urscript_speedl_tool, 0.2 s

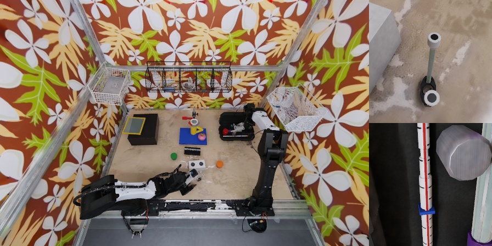R 420 833 586, 12 98 13, 3 -13 99, 23. L 37 842 254, 68 64 35, 46 0 -89, 52. Camera 896, -1 78 63, 100 1 0

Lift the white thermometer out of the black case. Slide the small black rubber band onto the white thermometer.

speedl(in_tool([0.001, 0.004, 0.002, 0.00, 0.00, 0.00]), a=5) # right
rq_move(189) # right
speedl(in_tool([0.000, 0.002, 0.000, 0.00, 0.00, 0.00]), a=5) # left
rq_move(111) # left
